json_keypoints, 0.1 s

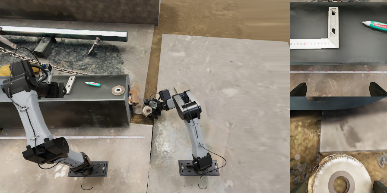R 399 -40 0, 10 71 -70, 99 -14 -1, 92. L 307 405 424, 46 -1 -89, 0 -100 1, 87. Camera -114 -36 1091, 50 2 -87, 0 -100 -3
{"right": {"points": [387.2, -125.4, 83.3, 343.6, -31.8, 0.4, 454.0, -48.0, -0.8]}, "left": {"points": [251.8, 406.0, 530.2, 307.2, 351.6, 424.1, 307.3, 459.1, 423.5]}}

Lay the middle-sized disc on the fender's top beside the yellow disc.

{"right": {"points": [387.9, -125.9, 81.4, 343.6, -32.1, -0.9, 454.8, -47.1, -1.5]}, "left": {"points": [251.9, 405.9, 530.3, 307.3, 351.0, 424.2, 307.4, 459.5, 423.6]}}
